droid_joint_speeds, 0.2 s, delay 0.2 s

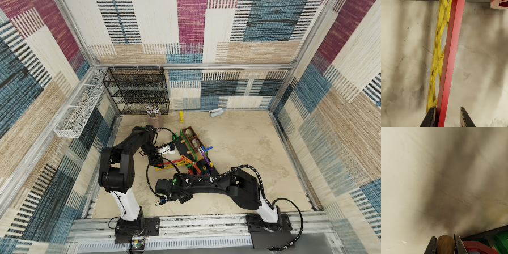R joints 77 126 97 -61 21 -37, 157 85 36, 33 -10 -94, 87 41 26, 19. L joints -7 105 74 -70 21 65, 280 211 78, -23 -34 -91, -89 -30 33, 27. Camera -111 61 889, 62 -2 -78, -3 -100 0

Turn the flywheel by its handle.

[-0.06, 0.07, 0.13, -0.03, 0.00, -0.07, 0.83, 0.00, 0.00, 0.00, 0.00, 0.00, 0.00, 0.71]
